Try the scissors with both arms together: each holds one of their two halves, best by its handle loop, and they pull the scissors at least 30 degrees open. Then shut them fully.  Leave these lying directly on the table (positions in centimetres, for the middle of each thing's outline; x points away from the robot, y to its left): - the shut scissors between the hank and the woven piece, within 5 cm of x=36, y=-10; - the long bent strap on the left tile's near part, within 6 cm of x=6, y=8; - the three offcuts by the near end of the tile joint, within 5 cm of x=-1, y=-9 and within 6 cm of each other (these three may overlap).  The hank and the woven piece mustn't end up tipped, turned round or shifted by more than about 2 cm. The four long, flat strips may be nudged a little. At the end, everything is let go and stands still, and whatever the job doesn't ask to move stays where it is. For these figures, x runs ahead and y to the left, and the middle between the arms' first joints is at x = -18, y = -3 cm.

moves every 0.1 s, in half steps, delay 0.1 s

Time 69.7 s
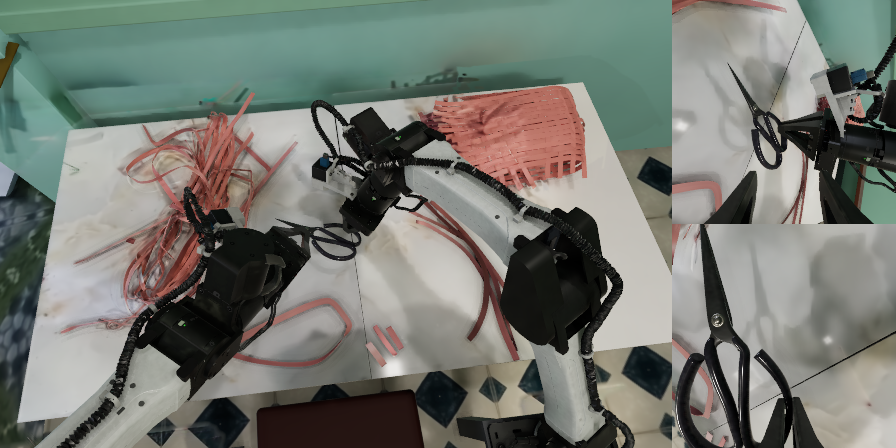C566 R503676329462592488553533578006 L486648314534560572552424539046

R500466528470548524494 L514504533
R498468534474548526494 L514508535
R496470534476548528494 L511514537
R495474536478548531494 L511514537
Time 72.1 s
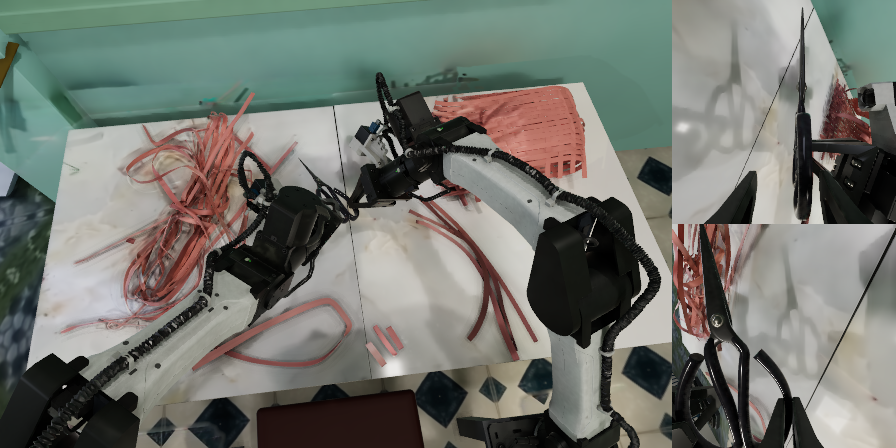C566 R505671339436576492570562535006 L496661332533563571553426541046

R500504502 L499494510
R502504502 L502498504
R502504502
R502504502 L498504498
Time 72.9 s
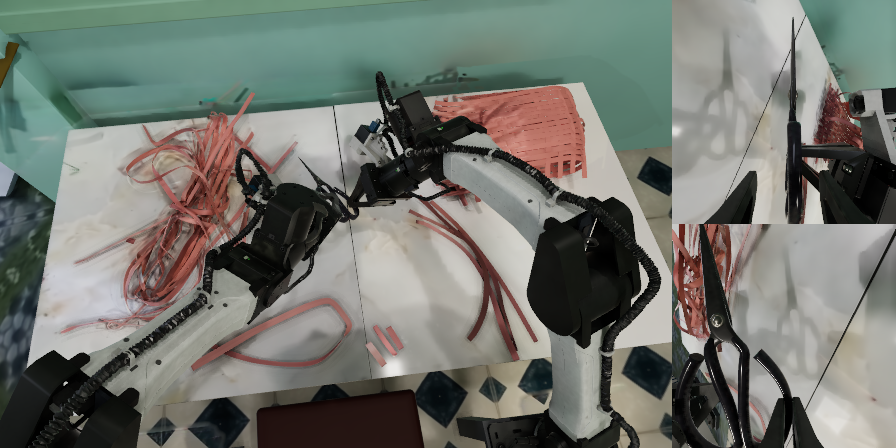C566 R505671339436576493570562535006 L496660334533560572551424540046

R502506500 L498504498
R500506498
R500504498 L498504498
R500506498 L498504498
R500504500 L498502498
R500504500 L498504498
R500504500 L500502498
R500504498 L500504498
R500506498 L500502498
R500506498 L500504498
R502504498 L500504498
R502504498 L500502498
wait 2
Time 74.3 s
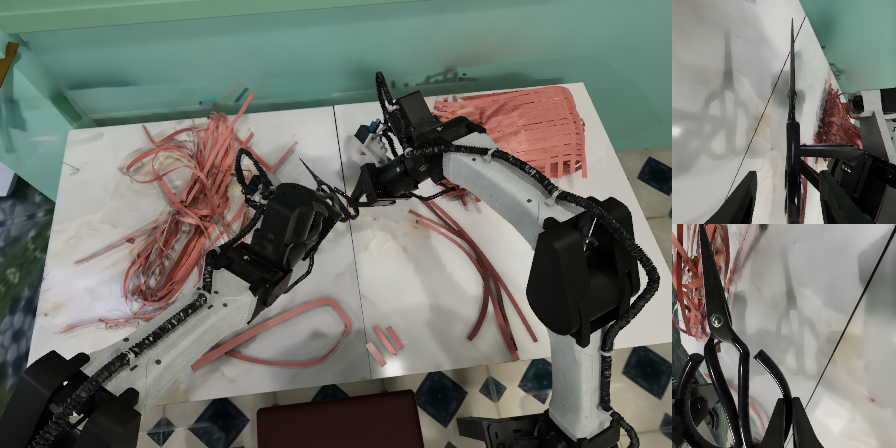C566 R505671339436577493570562535006 L496660334533560572551424540046

L502500498498500502460
L502498500500500502460
L504498500500500502475
L502500498498500502492
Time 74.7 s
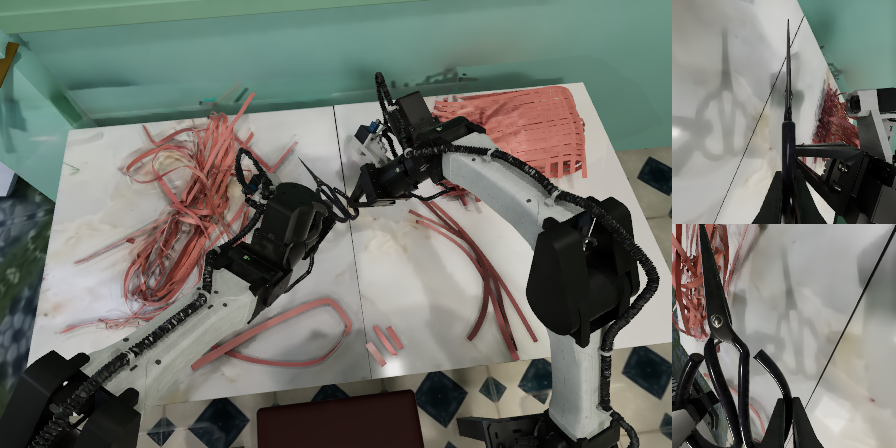C566 R505671339436577493571562535006 L496660334533560573551424539008

L500500500498500502493
L500500500498500502493
R502504502502492504494 L496498500494506500493
R501506508508486507494 L494494498490514495493
R503510514515476513494 L486490499483522491493
R503508520521470516494 L486484499481528489493
R503502520521470516494 L488480501485526489493
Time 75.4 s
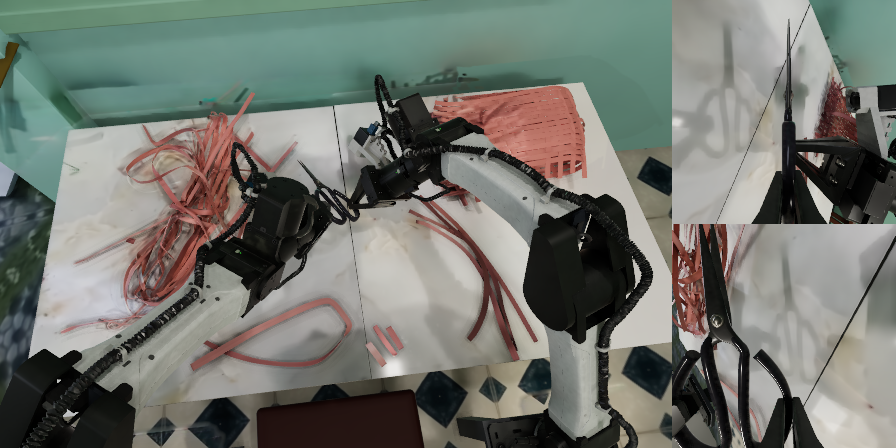C566 R505674340434575490566563540006 L495660334541564565551425541008

R500500522521472514494 L488480501487524489493
R503502518521472514494 L490484499487524489493
R505504516519472513494 L492486499485524489493
R507504511515478509494 L496488498487518491493
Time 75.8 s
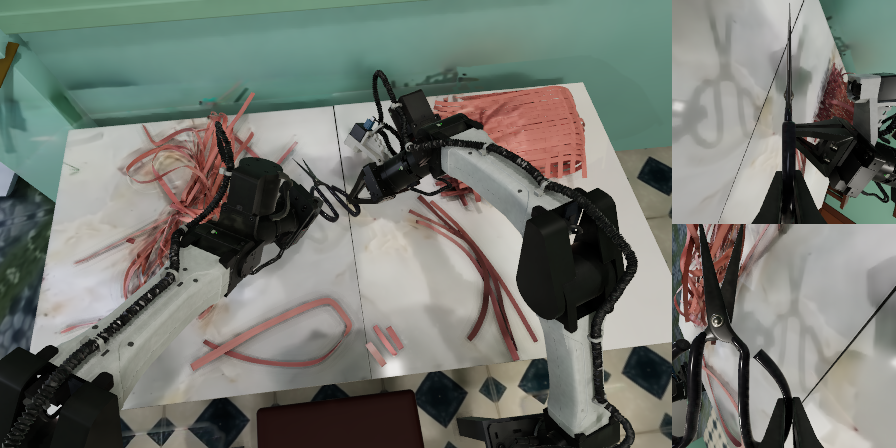C566 R505674343430571489556563553006 L492658335551565556552425540008

R505502510513480509494 L496490496489516491493
R503500508514482507494 L496490496489514491493
R501500508512484507494 L498490498490512493493
R504500504508490505494 L500492498494508496493
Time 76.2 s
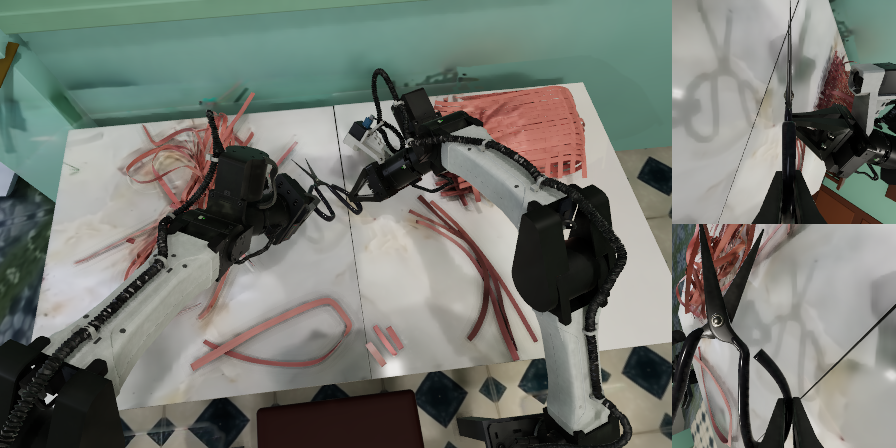C566 R505675345429569488550562560006 L491657335557566550552425540008

R504498502506492502494 L502492496496504498493
R502498500504494502494 L502494496
R502498500504494502494 L502494496
R502496500504494502494 L502494496
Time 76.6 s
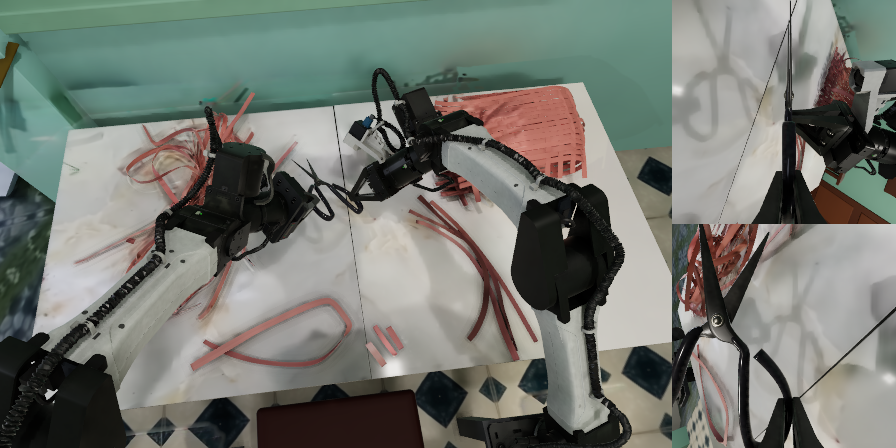C566 R505675345428569487549562561006 L491657335558566548552425540008

R500496502504494502494 L500494496
L500494498
hold
hold
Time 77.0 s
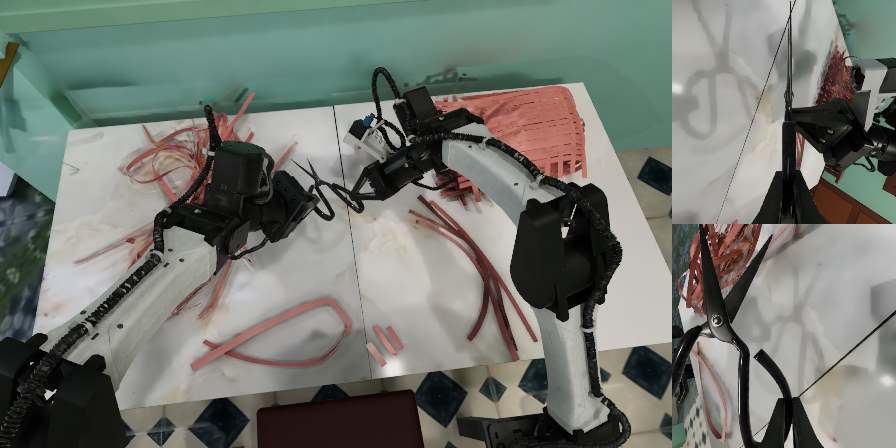C566 R505675345428568486547562563006 L491657334558566548552425541008

hold
hold
R500496496496508496494 L504500498504494502493
R499494490492514493494 L508504499510488507493
R499490482483524487494 L512508499515476511493
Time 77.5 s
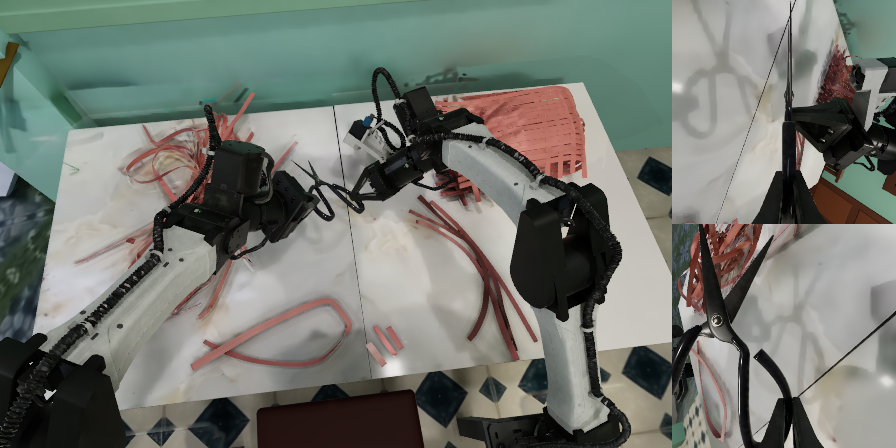C566 R505675345428568486547562563006 L491657334558566548552425541008

R504486478479534482494 L514510497521468514493
R503478480481534483494 L510502499523470514493
R501464486487532483494 L508488503527474512493
R499456492491532485494 L506482506529474512493
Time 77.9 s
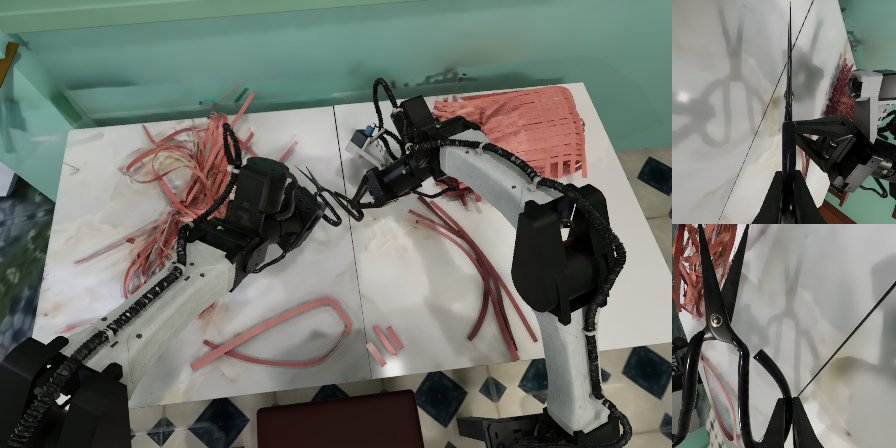C566 R506677341431571486558565549006 L494661334546568557552427545008

R499458488491532485494 L506486504529474512493
R499464486491528487494 L504488500525478510493
R497466488493526489494 L502486500523480510493
R497466490495524490494 L500486500522482508493
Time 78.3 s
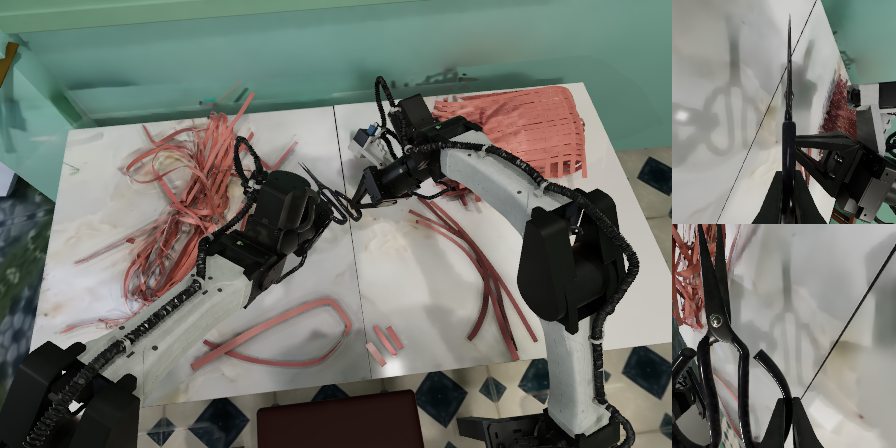C566 R505675340434575488566564539006 L496662334537565566552427544008

R499468492497520492494 L500486500518486505493
R500472494500516494494 L498484500516492503493
R502476496502512494494 L498486500514494501493
R504476496502510496494 L498484500512496499493
